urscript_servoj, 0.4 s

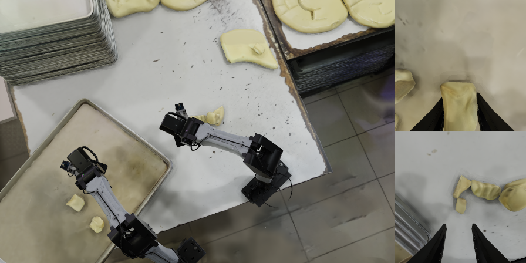R joints 23 99 73 -55 8 47, 327 -121 86, 18 -7 -98, -44 -90 -1, 47. L joints -2 119 96 -54 -9 -28, 451 240 74, 22 15 -96, 46 -89 -3, 48. Camera 96 46 1459, 15 -15 -98, -68 -73 0
servoj([0.3929, 1.7360, 1.2718, -0.9622, 0.1408, 0.8289]) # right
rq_move(128) # right
servoj([-0.0284, 2.0826, 1.6743, -0.9457, -0.1501, -0.4929]) # left
rq_move(125) # left

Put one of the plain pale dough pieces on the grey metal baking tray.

servoj([0.3972, 1.7467, 1.2546, -0.9526, 0.1561, 0.8437]) # right
rq_move(132) # right
servoj([-0.0196, 2.0842, 1.6664, -0.9040, -0.1425, -0.4823]) # left
rq_move(79) # left
